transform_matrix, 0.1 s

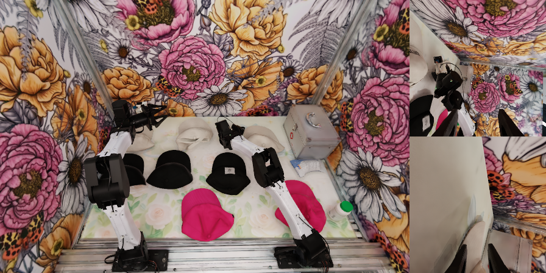R 624 -160 29, 69 -63 -36, 29 -22 93, 27. L 525 234 271, 55 -83 -11, 12 -5 99, 48. Camera -133 58 866, 65 0 -76, -2 -100 -1
right matrix: 0.669 0.287 0.686 0.624 0.743 -0.219 -0.633 -0.160 -0.032 0.933 -0.360 0.029; gripper: 0.027
left matrix: 0.826 0.120 0.551 0.525 0.559 -0.051 -0.827 0.234 -0.072 0.991 -0.109 0.271; gripper: 0.048

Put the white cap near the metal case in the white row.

right matrix: 0.672 0.279 0.686 0.610 0.740 -0.219 -0.636 -0.148 -0.027 0.935 -0.354 0.043; gripper: 0.028
left matrix: 0.826 0.121 0.551 0.525 0.559 -0.052 -0.827 0.234 -0.071 0.991 -0.110 0.271
